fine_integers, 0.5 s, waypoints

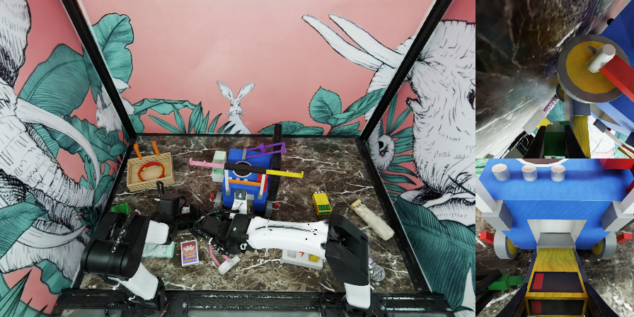R 254 43 126, 76 -12 -63, -14 -99 1, 51. L 281 139 53, 37 -83 -43, 66 -9 74, 18. Camera -122 55 888, 63 0 -77, 0 -100 1
25385,4271,12594,27714,-1922,13095,5063,28089,13874,5325,17545,9857,-1227,1793

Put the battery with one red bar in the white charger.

23586,3809,15427,28045,-1563,13115,4010,28098,13897,5323,17562,9867,-1243,480
